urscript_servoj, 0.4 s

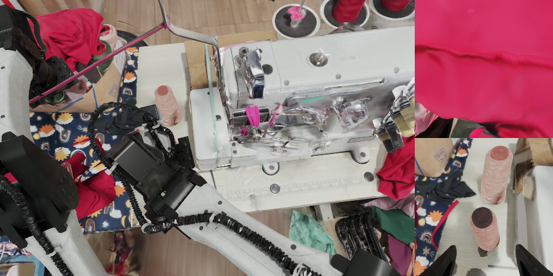R joints 54 107 75 -20 28 29, 344 144 106, 70 16 -70, 25 -97 2, 69. L joints 24 136 127 -59 -7 -15, 498 431 94, 30 27 -92, 64 -76 -1, 71. Camera 133 36 649, 40 2 -92, 2 -100 -1
servoj([0.9387, 1.8699, 1.3014, -0.3441, 0.4836, 0.5039]) # right
rq_move(67) # right
servoj([0.4183, 2.3747, 2.2224, -1.0238, -0.1228, -0.2596]) # left
rq_move(62) # left

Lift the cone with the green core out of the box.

servoj([0.9440, 1.8436, 1.3187, -0.3473, 0.5248, 0.5214]) # right
rq_move(65) # right
servoj([0.4187, 2.3557, 2.2162, -1.0147, -0.1174, -0.2566]) # left
rq_move(63) # left
